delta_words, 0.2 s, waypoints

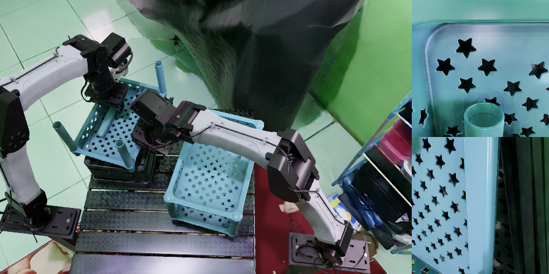R -174 846 441, -55 82 17, 78 58 -24, 12. L -266 863 573, 0 100 6, 96 2 -29, 42. Camera 984, 0 88 48, 100 0 0

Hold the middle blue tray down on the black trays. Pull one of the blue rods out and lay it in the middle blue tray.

R right 2 down 1 tipright 1 close 12 L right 4 up 33 away 2 tipaway 1 cw 1 tipright 1 open 1
